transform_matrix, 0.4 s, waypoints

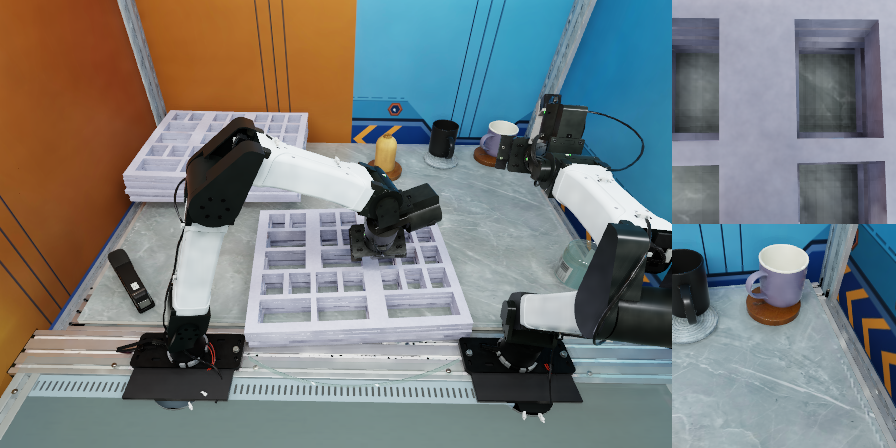R 334 -369 241, 89 -23 -39, -23 -97 4, 93. L 198 -49 76, 49 -2 -87, 7 -100 6, 61. Camera -385 33 676, 74 0 -67, 1 -100 1
right matrix: 0.387 -0.234 0.892 0.334 -0.053 -0.971 -0.232 -0.369 0.921 0.042 -0.388 0.241; gripper: 0.093
left matrix: 0.871 0.068 0.487 0.198 0.089 -0.996 -0.021 -0.049 0.484 0.061 -0.873 0.076; gripper: 0.061

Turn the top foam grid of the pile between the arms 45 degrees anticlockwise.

right matrix: 0.386 -0.233 0.893 0.334 -0.053 -0.972 -0.230 -0.369 0.921 0.041 -0.387 0.242
left matrix: 0.865 0.084 0.494 0.198 0.068 -0.996 0.050 -0.040 0.497 -0.009 -0.868 0.059; gripper: 0.060
